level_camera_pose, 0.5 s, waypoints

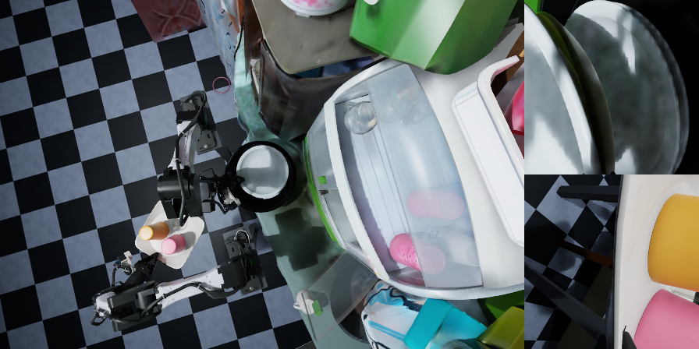R -436 1108 -237, 35 68 65, 32 -74 59, 8. L -86 1113 77, 75 64 16, -61 76 -21, 9. Camera 1233, 0 100 9, 100 0 0
R391777191535568565532426559008 L478778269575564516439576479009

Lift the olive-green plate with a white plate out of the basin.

R391777191535568565532426559000 L479774268578561513442579478000
